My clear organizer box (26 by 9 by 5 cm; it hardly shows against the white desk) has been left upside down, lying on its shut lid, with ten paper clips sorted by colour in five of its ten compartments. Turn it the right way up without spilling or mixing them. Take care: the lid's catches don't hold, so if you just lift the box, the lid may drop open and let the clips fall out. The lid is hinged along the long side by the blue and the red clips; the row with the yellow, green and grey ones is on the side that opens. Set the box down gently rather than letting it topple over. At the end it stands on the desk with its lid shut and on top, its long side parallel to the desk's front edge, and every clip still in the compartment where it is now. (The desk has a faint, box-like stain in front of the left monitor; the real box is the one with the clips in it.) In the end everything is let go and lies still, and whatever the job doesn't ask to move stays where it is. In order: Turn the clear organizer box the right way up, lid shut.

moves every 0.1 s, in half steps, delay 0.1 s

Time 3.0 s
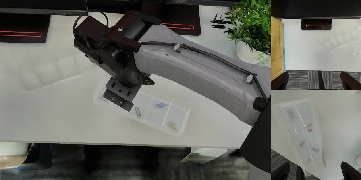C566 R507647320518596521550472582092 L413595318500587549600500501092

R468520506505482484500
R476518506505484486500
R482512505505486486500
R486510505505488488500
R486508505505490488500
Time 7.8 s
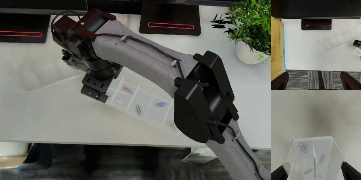C566 R493665328516599505543488589092 L413595318500587549600500501092

R498528498481502509500
R500528500481504509500
R500524502483504509500
R498518502485504509500
R498514500487504509500
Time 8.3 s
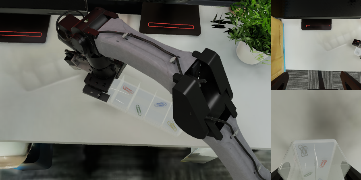C566 R493668328514599499543495590092 L413595318500587549600500501092

R498512500489504507500
R498512500492504505500
R498512500492504505500
R498512500492504505500
R496508500494502504500
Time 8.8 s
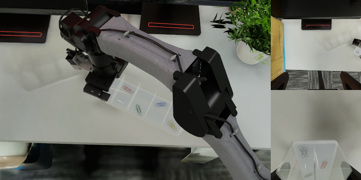C566 R493669328512599495545499589092 L413595318500587549600500501092

R496502500
R496500500
hold
hold
hold
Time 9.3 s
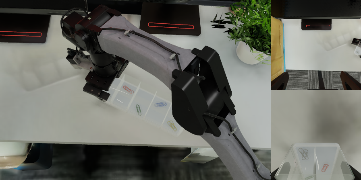C566 R493670328511599494545501589092 L413595318500587549600500501092

R500498498502500500495
R500498498500500500495
R500498498500500500490
R500498498502500500495
R500498498502500500495
R498490502506500504495
